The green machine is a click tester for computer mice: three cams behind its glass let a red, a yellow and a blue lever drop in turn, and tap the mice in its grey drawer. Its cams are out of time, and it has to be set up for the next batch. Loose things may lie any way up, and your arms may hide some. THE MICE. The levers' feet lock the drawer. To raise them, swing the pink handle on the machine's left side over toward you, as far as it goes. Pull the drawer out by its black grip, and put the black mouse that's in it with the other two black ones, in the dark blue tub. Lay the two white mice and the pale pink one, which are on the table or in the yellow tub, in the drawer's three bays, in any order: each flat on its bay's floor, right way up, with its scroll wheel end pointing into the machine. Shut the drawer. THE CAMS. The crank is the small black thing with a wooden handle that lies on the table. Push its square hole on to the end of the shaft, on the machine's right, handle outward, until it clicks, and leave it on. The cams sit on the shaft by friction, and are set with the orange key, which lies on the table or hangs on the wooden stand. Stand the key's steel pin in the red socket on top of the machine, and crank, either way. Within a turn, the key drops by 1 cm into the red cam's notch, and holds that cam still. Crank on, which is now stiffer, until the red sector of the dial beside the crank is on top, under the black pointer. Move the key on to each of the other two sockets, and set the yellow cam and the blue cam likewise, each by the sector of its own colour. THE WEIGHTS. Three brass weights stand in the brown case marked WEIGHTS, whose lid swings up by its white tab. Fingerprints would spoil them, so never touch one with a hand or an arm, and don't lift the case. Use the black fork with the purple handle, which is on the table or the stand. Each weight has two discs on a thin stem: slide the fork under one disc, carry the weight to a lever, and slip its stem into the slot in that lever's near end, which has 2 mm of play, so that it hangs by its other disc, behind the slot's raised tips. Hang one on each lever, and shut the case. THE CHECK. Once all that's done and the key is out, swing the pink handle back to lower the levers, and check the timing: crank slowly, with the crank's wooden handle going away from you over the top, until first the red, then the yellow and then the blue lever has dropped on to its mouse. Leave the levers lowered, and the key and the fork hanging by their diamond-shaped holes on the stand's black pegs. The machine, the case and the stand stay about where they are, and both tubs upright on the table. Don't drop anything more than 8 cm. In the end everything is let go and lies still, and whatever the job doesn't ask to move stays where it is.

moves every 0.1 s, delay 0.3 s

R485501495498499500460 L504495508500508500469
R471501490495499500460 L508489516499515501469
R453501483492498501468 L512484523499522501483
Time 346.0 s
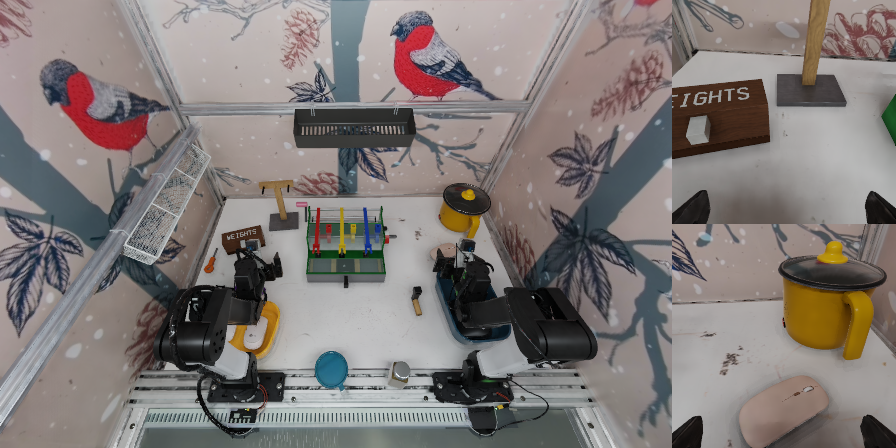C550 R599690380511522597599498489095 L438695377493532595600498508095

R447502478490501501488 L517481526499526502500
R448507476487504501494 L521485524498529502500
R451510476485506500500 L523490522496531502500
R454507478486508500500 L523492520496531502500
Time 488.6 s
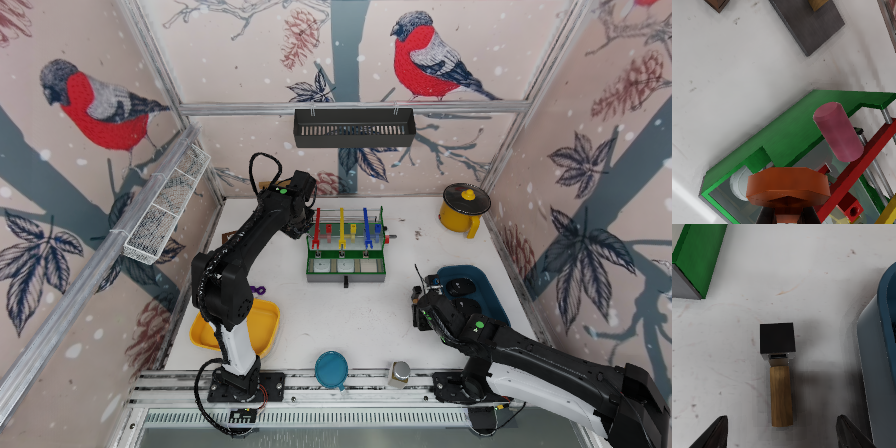C550 R568701337493572569599500511065 L473669387491588547561468572014

L544453526533524528490
L551458528534523526490
L558460530535523522490
L554470528531518510490
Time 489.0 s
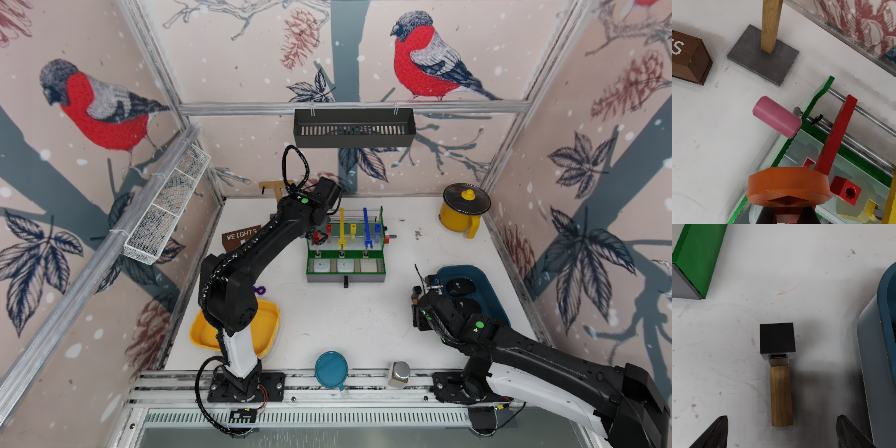C550 R568701337493572569599500511065 L479664389470569566589495545014

L550479526526514499490
L546476523522512488490
L545474520518511484490
L544473517515510482490
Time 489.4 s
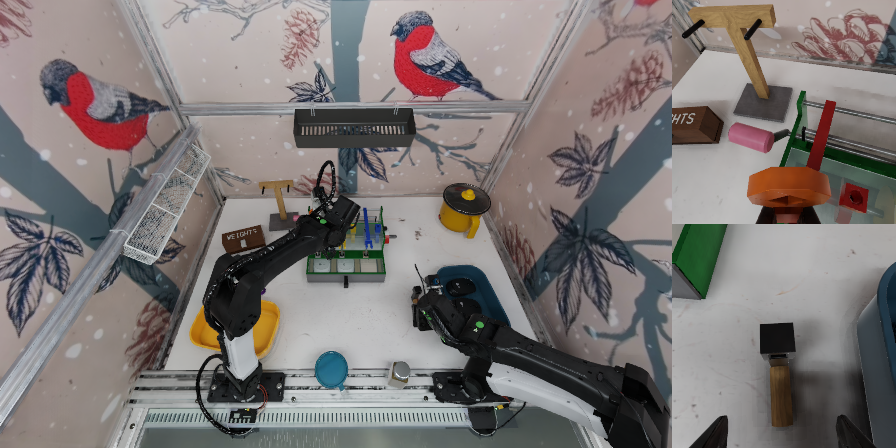C550 R568701337493572569599500511065 L483666392462550578592518533014

L543474515514510482490
L543475513513510481490
L543477513512511482490
L543478512511511482490
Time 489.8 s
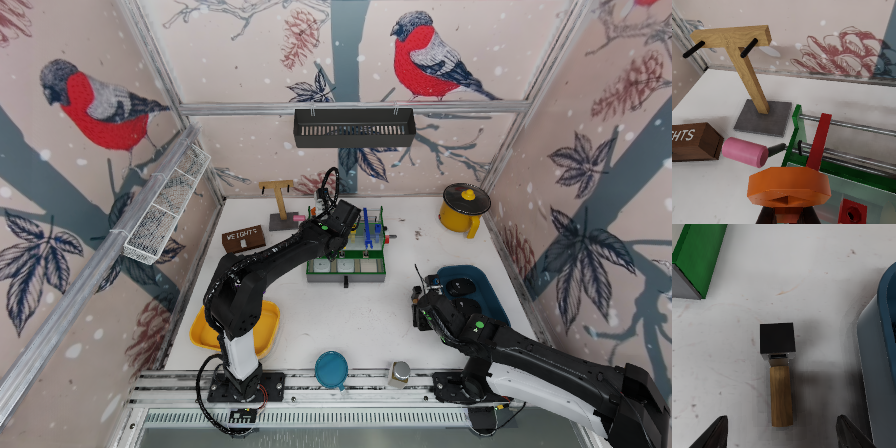C550 R568701337493572569599500511065 L483665393462546580592518534014

L543479512511511482490
L543479511511511481490
L543479511511510481490
L543479511511510481490
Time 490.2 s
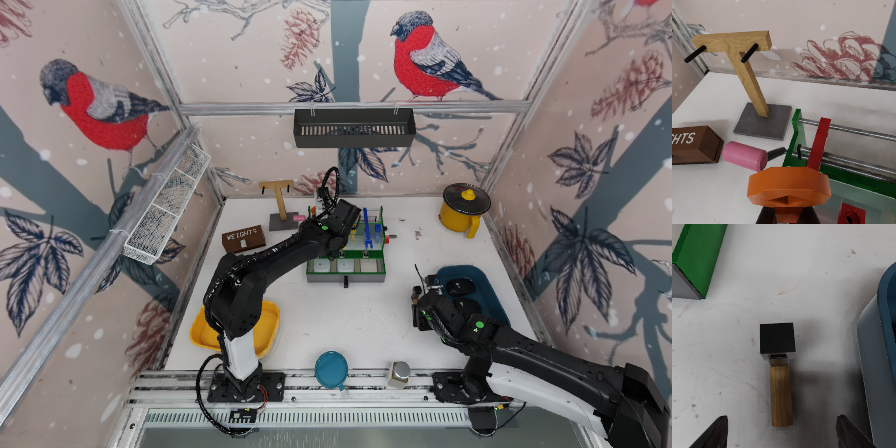C550 R568701337493572569599500511065 L483665394462545581592518534014

L543479511511510481490
L543479511511510481490
L543479511511510481490
L543479511511510481490
L543479511511510481490
L543479511511510481490
L500500500500500500490
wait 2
L503496501
L503495502
L503495502
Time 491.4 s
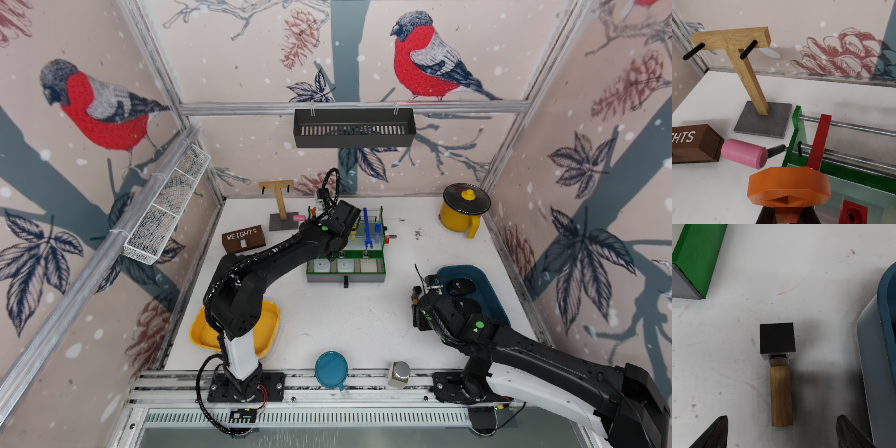C550 R568701337493572569599500511065 L483666393462546580592520533014

L503495502
L501486503504503492490
L497468504510508483490
L496458504513511478490
L500456504513510480490
L504460507512506486490
L505475506508504493490
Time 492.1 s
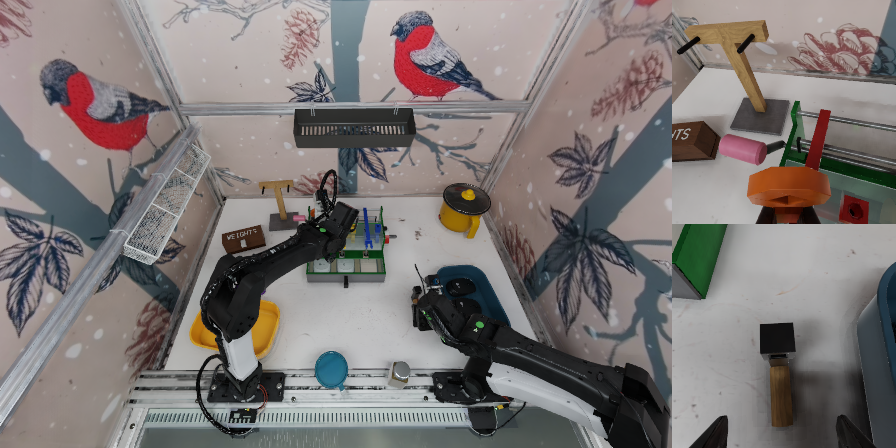C550 R568701337493572569599500511065 L481664392471547583595508529014

L503485505504503497490
L500486504504502498490
L499486504504501498490
L499486504504501498490
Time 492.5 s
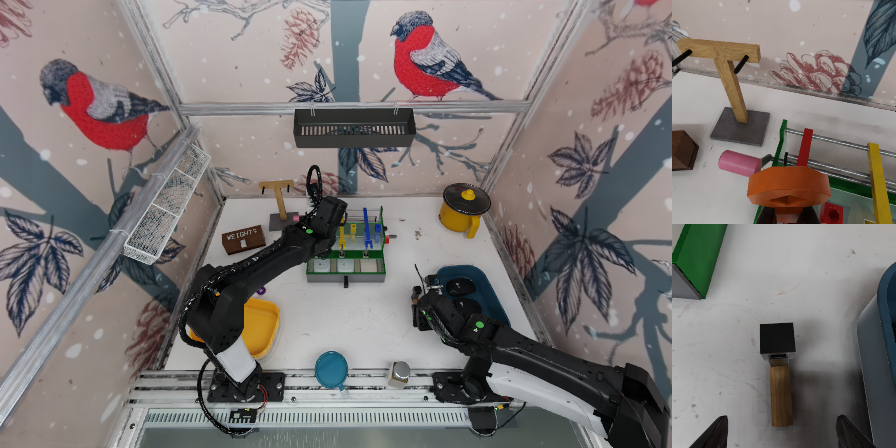C550 R568701337493572569599500511065 L483659393477545586597500526014

L498486503504500499490
L498486503504500499490
L498486503504500499490
L498486504504500499490
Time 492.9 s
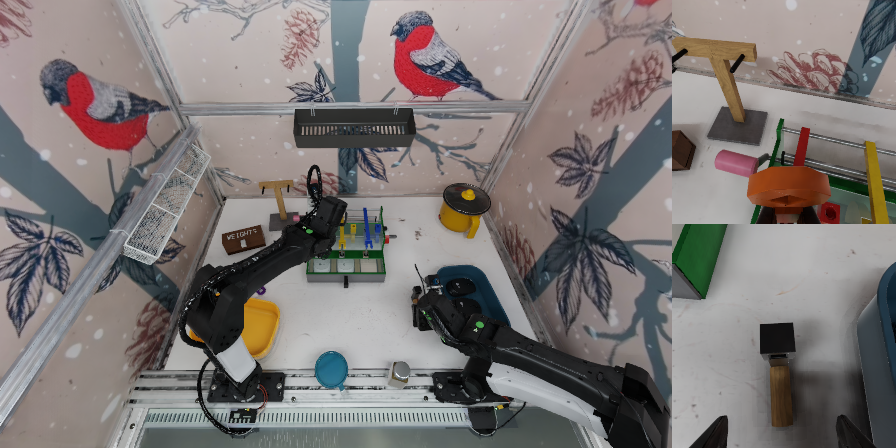C550 R568701337493572569599500511065 L483659393478545586597499525014

L498486504504500499490
L498486503504500499490
L498486503504500499490
L509487505504500499490
L518488507504500499490
L517487508504500499490
L519488508504499499490
L515487507505498498490
L514486507505497498490
L512487506505497498490
L508486506504497499490
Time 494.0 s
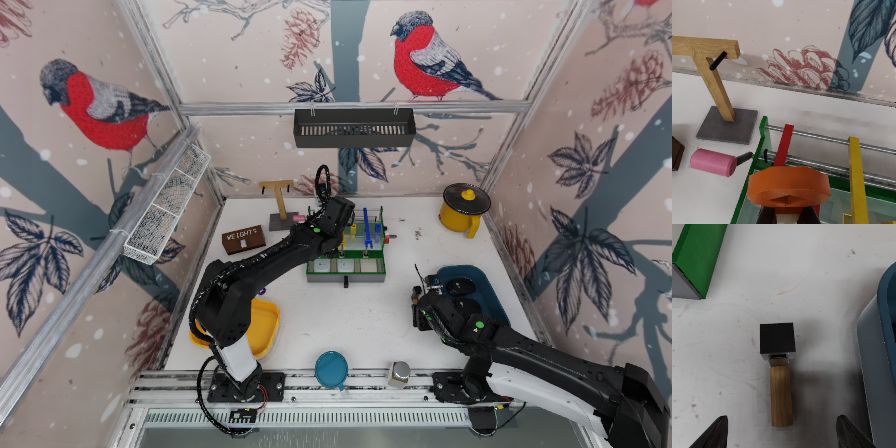C550 R568701337493572569599500511065 L490660395480546587597500523014

L503488505504497499490
L501491505504497499490
L500494504504497499490
L501496504504498499490
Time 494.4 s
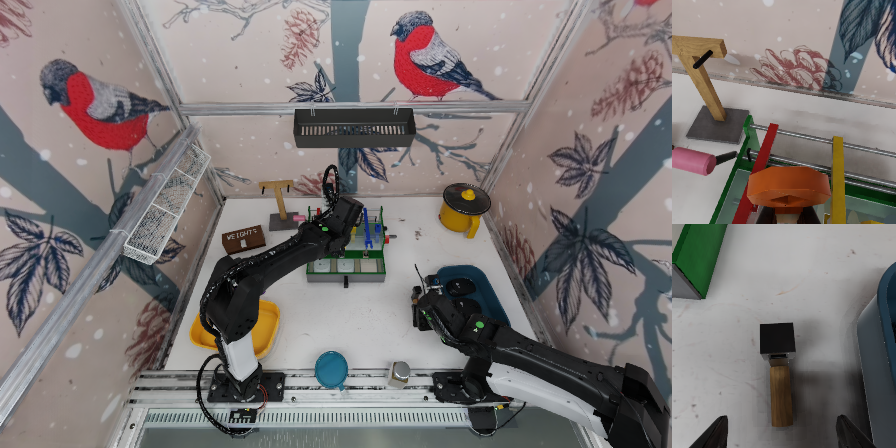C550 R568701337493572569599500511065 L493661395479545587597500523014

L501498504504498498490
L500496504504498498490
L500495504504498499490
L500493504504498499490
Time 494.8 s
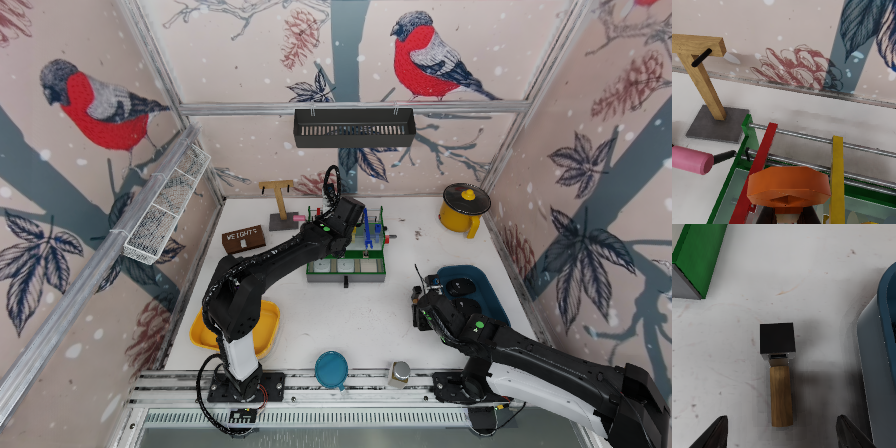C550 R568701337493572569599500511065 L494662395479545587597500524014

L500493504504498499490
L500493504504498499490
L500493504504498499490
L500493504504498499490
